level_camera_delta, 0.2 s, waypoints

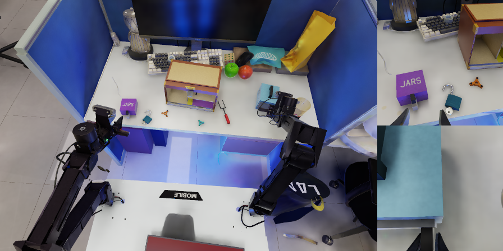R 446 858 561, 19 71 68, 96 1 -28, 9. L -271 708 423, 25 34 91, 96 -1 -27, 27. Camera 908, 2 88 48, 100 -2 0

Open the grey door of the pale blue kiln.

R498500499500503500494 L500500500500500500501
